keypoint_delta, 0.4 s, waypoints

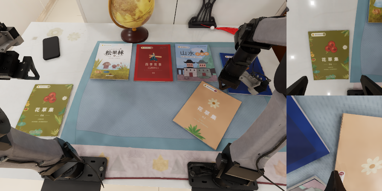R 303 518 346, -3 100 -6, -54 -6 -84, 0. L -387 369 298, 3 97 24, 100 -1 -5, 92. Camera 545, -2 86 51, 100 2 0

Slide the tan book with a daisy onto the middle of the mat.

R503505511505500514504502514 L500500500505500500496500500
